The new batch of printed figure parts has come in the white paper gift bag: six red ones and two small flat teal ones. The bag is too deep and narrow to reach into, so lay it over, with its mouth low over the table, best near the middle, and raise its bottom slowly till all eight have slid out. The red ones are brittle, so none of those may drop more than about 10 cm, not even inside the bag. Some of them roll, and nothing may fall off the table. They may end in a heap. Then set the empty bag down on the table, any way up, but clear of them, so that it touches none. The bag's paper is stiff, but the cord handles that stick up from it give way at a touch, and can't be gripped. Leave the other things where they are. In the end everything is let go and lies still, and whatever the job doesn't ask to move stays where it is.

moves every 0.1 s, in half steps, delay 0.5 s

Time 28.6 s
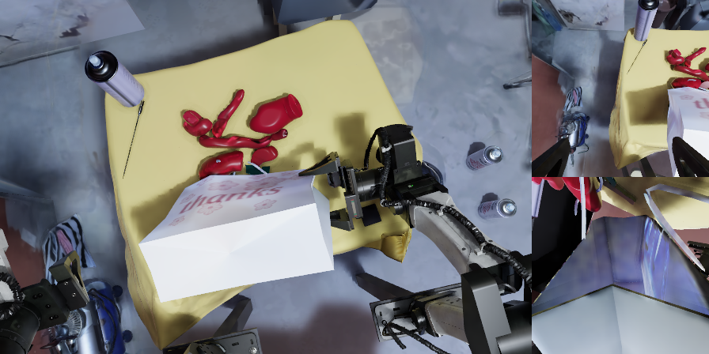C581 R510693268403513482522543413092 L413643241480579558595502530093

R506480473521500509490
R504490481517500506490
R503502486509500504490
R502514492
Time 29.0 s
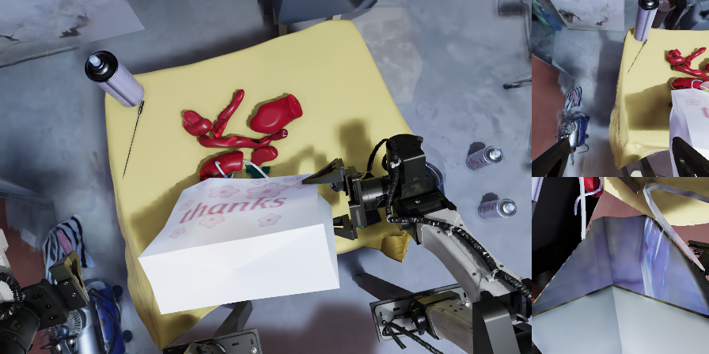C581 R511689264402511484520551416092 L413643241480579558595502530093

R501520494
R501520494
R501520496
R501518496
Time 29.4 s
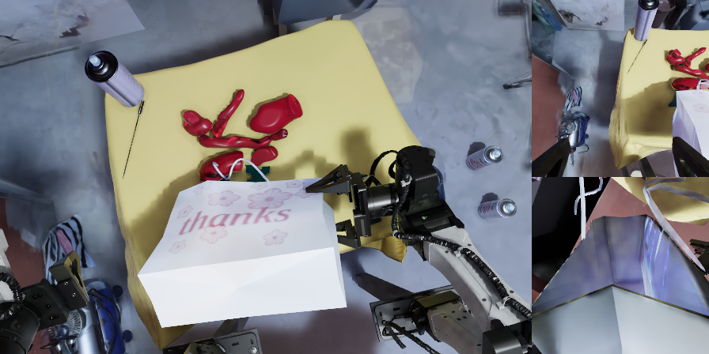C581 R512684262402509484518559421092 L413643241480579558595502530093

R500512500
R500508502
R499508504
R499508504
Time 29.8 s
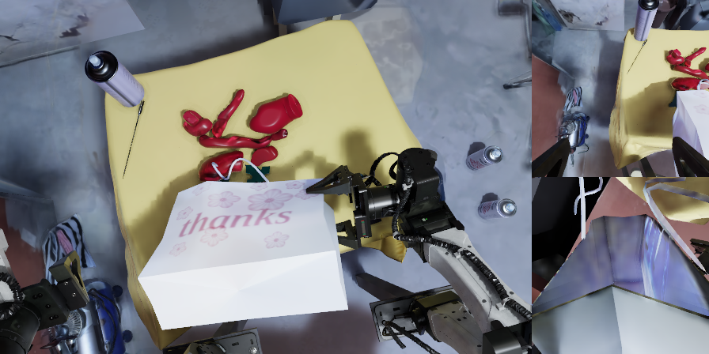C581 R512685261402508484518559421092 L413643241480579558595502530093

R499508504
R500506502
hold
hold
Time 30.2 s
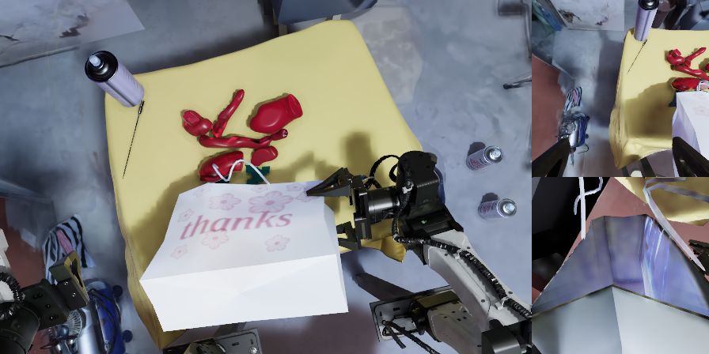C581 R512685261402508484517560422092 L413643241480579558595502530093

hold
hold
R499484494510500500490
R501466486518498500490
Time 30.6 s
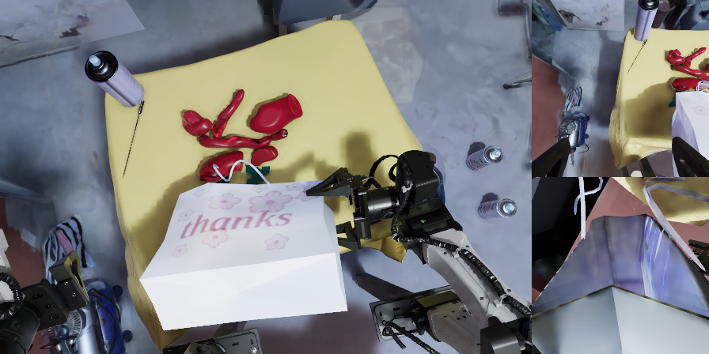C581 R512686261402508484518559421092 L413643241480579558595502530093

R504440474532498503490
R506414464544496504490
R506410475554496508490
R503420486554496506490
R505438505550502505490
R508444518550506505490
R517440533552512506490
